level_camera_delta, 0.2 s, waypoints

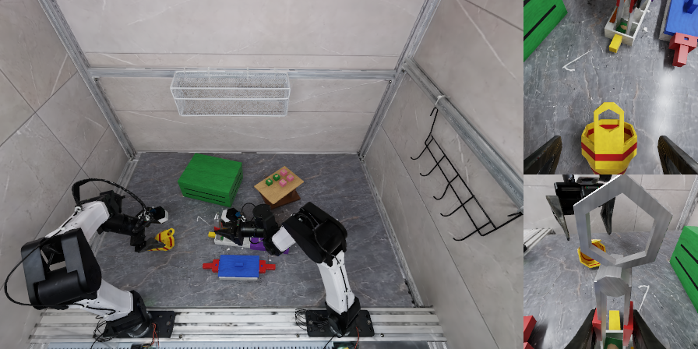R -142 795 424, -98 17 13, 12 -2 99, 29. L -341 782 397, 62 77 17, 27 0 -96, 88. Camera 877, 1 76 65, 100 -1 0

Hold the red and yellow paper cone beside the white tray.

R499501498499499500489 L500500500500500500501
